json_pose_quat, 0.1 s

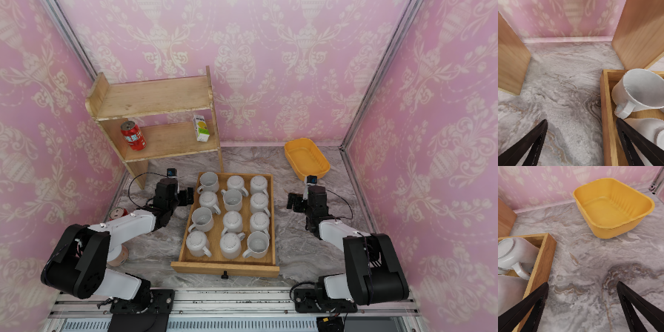R 363 -267 92, 80 9 -59, -1 -99 -17, 95. L 384 239 110, 80 6 -59, 4 -100 -4, 95. Camera -125 -55 890, 63 0 -77, 0 -100 -1
{"right": {"position": [0.363, -0.267, 0.092], "rotation": [0.073, -0.890, 0.043, -0.448], "gripper": 0.095}, "left": {"position": [0.384, 0.239, 0.110], "rotation": [0.028, -0.892, -0.010, -0.451], "gripper": 0.095}}

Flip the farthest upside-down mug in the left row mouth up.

{"right": {"position": [0.358, -0.251, 0.111], "rotation": [0.117, -0.899, 0.068, -0.417]}, "left": {"position": [0.371, 0.208, 0.122], "rotation": [0.029, -0.930, -0.032, -0.366]}}
